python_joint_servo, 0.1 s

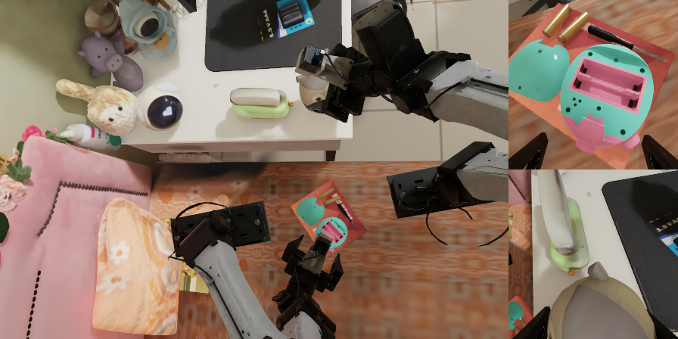R joints 25 73 25 -2 -29 -29, 231 -32 254, 30 68 -67, 91 -42 -2, 80. L joints -147 145 42 -2 -39 -114, -91 41 17, 53 -41 -75, -61 -79 -1, 95. Camera -2 2 905, 15 18 -97, -18 -96 -21
right.servo_j([0.434, 1.281, 0.435, -0.037, -0.509, -0.512])
right.gripper.move(0.080)
left.servo_j([-2.559, 2.535, 0.725, -0.043, -0.678, -1.997])
left.gripper.move(0.095)

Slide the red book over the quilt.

right.servo_j([0.427, 1.278, 0.445, -0.041, -0.529, -0.528])
right.gripper.move(0.060)
left.servo_j([-2.555, 2.537, 0.730, -0.047, -0.683, -1.995])
